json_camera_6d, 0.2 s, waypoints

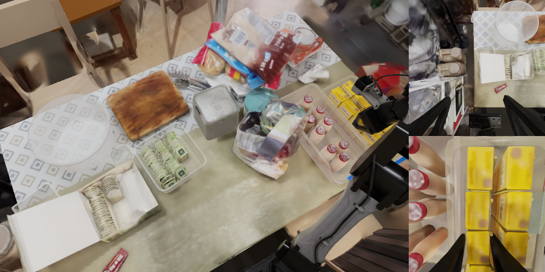R 459 -45 856, -18 15 97, 86 -46 23, 43. L -402 218 475, -23 2 97, 87 -44 22, 92. Camera 828, 0 -44 -90
{"right": {"position": [0.459, -0.045, 0.856], "rotation": [-0.478, -0.877, 0.047, 0.859, -0.457, 0.229], "gripper": 0.043}, "left": {"position": [-0.402, 0.218, 0.475], "rotation": [-0.430, -0.899, -0.083, 0.873, -0.437, 0.218], "gripper": 0.092}}

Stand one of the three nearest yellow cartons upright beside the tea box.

{"right": {"position": [0.457, -0.043, 0.857], "rotation": [-0.479, -0.876, 0.056, 0.859, -0.454, 0.235], "gripper": 0.043}, "left": {"position": [-0.402, 0.218, 0.475], "rotation": [-0.430, -0.899, -0.083, 0.873, -0.437, 0.218], "gripper": 0.092}}
